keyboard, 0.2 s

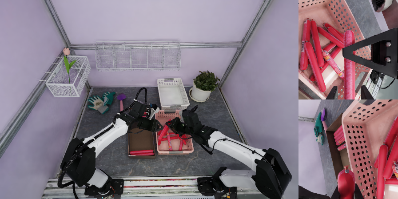R 110 722 406, -63 58 51, 56 80 -21, 16. L 59 701 376, 78 61 10, 57 -65 -50, 31. Camera 870, 0 77 64, 100 0 0

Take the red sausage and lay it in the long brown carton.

R> x6
